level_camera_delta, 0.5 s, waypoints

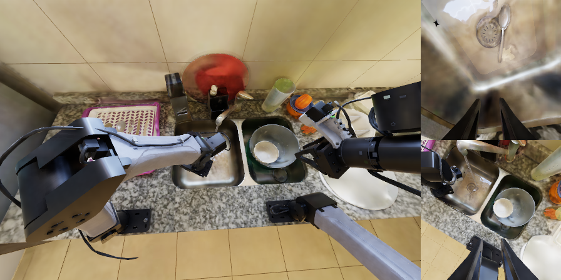R 259 326 119, -24 91 34, 83 1 56, 32. L -38 582 125, -5 100 -3, 92 4 -39, 33. Camera 562, 3 91 42, 100 -3 0

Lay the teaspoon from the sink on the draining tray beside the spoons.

R500500500500500499501 L548557544503502494501
